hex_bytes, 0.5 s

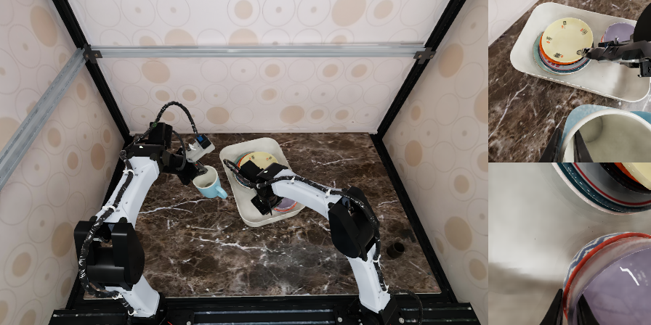R 98 829 474, 15 95 27, 76 -29 58, 14. L -125 678 512, 59 71 38, 55 -1 -83, 13. Camera 894, 1 78 62, 100 -1 0

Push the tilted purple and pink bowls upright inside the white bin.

7F77EF80280D8137F7FFF800800800800800800FFF
